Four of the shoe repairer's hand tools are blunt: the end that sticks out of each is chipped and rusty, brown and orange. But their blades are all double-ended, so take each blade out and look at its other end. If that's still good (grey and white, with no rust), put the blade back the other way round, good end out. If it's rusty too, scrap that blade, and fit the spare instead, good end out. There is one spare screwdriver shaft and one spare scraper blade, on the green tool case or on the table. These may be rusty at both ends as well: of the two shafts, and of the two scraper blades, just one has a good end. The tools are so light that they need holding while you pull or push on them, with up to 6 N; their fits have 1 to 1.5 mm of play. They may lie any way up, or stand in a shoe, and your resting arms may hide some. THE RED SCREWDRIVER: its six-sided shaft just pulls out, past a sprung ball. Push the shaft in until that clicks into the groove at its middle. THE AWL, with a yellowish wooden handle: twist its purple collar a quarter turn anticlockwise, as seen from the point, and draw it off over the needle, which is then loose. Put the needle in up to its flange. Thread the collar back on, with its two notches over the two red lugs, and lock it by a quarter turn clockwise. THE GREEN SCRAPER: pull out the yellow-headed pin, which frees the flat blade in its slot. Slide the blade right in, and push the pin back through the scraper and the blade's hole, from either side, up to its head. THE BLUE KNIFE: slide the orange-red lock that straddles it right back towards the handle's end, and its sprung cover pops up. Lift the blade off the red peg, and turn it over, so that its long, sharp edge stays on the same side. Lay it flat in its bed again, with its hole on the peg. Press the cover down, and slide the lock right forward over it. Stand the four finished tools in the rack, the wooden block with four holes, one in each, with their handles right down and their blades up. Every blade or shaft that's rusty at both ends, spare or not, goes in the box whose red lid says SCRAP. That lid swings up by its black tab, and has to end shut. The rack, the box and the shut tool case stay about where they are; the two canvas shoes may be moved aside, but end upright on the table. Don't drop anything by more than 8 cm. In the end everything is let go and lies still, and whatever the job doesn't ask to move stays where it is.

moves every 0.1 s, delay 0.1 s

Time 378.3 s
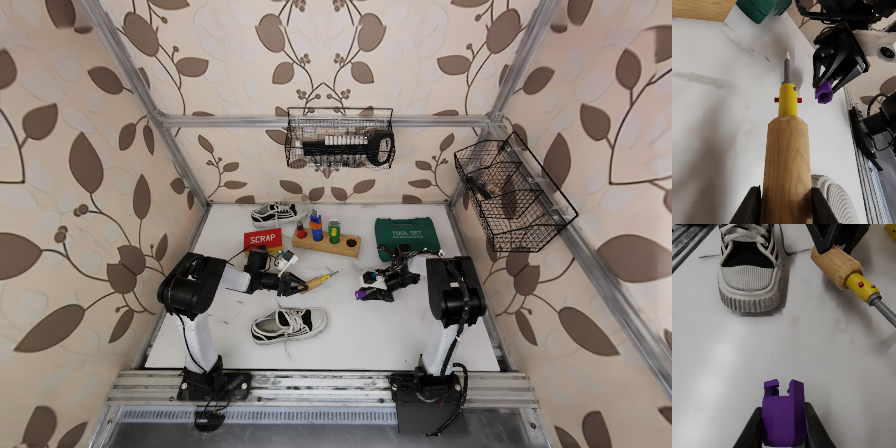C551 R523719345417555487483498599026 L476718353596529499520430432030

hold
hold
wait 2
R496497506505498501490 L488491501499502501490
R492492513511496501490 L477482501498504501490
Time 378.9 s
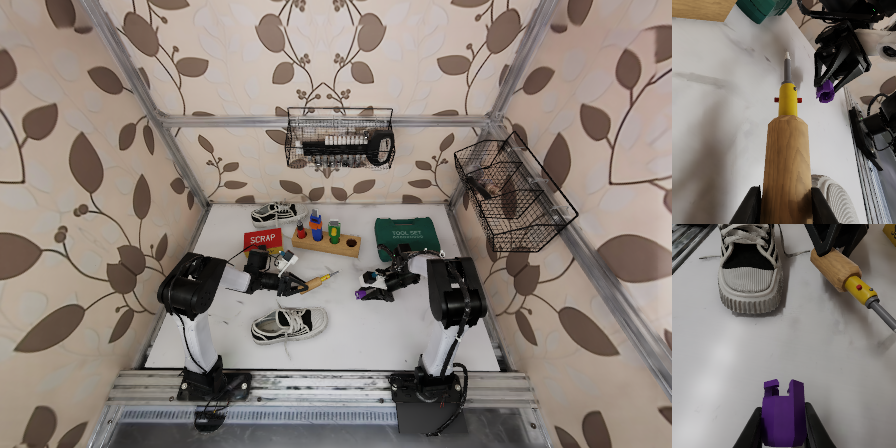C551 R522718345417555488483497599026 L476718353596529498520429432030

R490490517514496502490 L472476502499505501490
R488486524519495502490 L466469500499506501490
R488484529522495503490 L465468493497508501490
R489484529522495503490 L468472487495509501490
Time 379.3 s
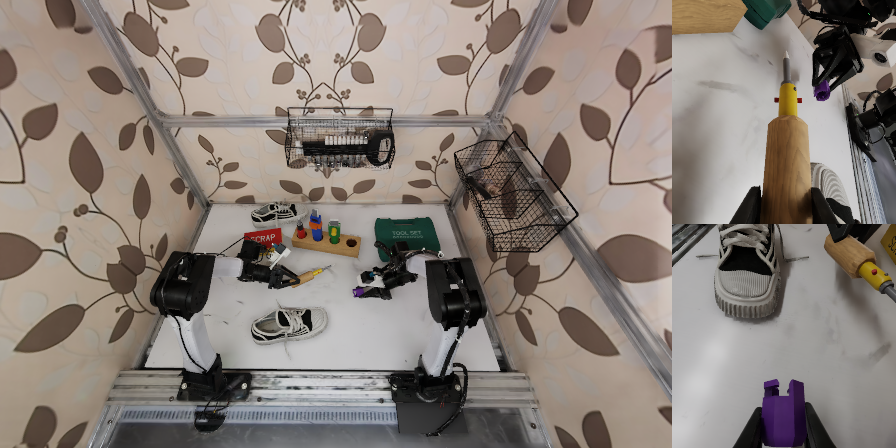C551 R520716347417555489480489597026 L468712357595531496520431431030

R487483531524494504490 L478483482494507500490
R485481533526493504490 L489496477491505500490
R483478536529493504490 L496503478490503500490
R482477537531493504490 L499502486493502499490
